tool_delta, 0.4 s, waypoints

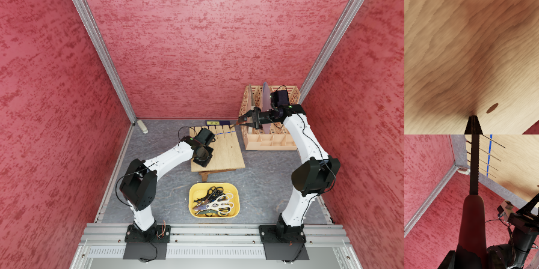R 191 570 550, -83 49 27, 7 57 -82, 29. L 35 751 443, 32 91 27, 49 -40 77, 0. Camera 885, 0 77 63, 100 0 0

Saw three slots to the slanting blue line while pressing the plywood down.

R513506512498500503471 L501493509503500499500
